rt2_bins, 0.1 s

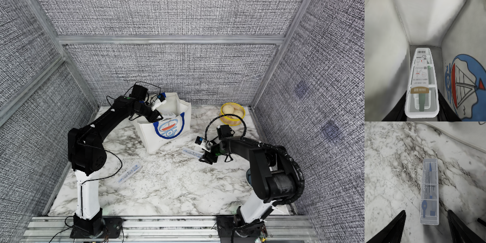R 326 -169 47, 19 58 -79, 93 -35 -4, 68. L 505 72 167, 37 -52 -77, -80 -60 1, 40. Camera -58 -56 795, 64 0 -77, -1 -100 0

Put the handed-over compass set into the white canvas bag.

0 128 129 127 128 128 128 75 128 128 128 128 128 128 255
